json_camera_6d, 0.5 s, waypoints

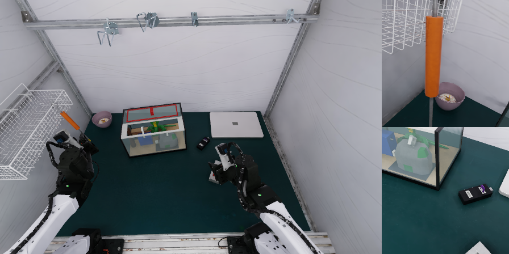R 104 141 751, -47 -28 84, 85 -40 34, 56. L -443 45 730, -47 -64 61, 86 -49 15, 32. Camera 856, -2 -67 -74
{"right": {"position": [0.104, 0.141, 0.751], "rotation": [-0.240, -0.874, -0.424, 0.852, -0.399, 0.341], "gripper": 0.056}, "left": {"position": [-0.443, 0.045, 0.730], "rotation": [-0.199, -0.594, -0.780, 0.859, -0.488, 0.153], "gripper": 0.032}}

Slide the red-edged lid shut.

{"right": {"position": [0.104, 0.141, 0.751], "rotation": [-0.239, -0.873, -0.424, 0.851, -0.399, 0.341], "gripper": 0.056}, "left": {"position": [-0.379, 0.038, 0.742], "rotation": [-0.200, -0.645, -0.738, 0.881, -0.448, 0.153], "gripper": 0.046}}
